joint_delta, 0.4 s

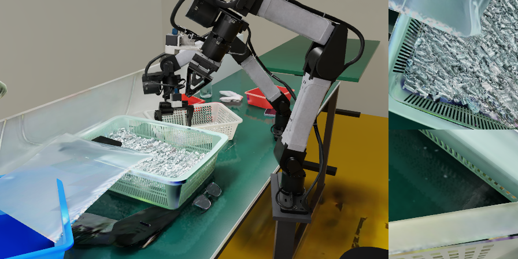R joints 14 130 106 -71 -41 -99, 380 -21 80, -22 62 -75, 93 36 2, 91. L joints 12 76 99 -85 7 11, 273 270 320, 49 -1 -87, 0 -100 1, 92. Camera 127 1165 586, 14 -91 -39, -99 -16 0

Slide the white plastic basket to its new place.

R466506505449477453501
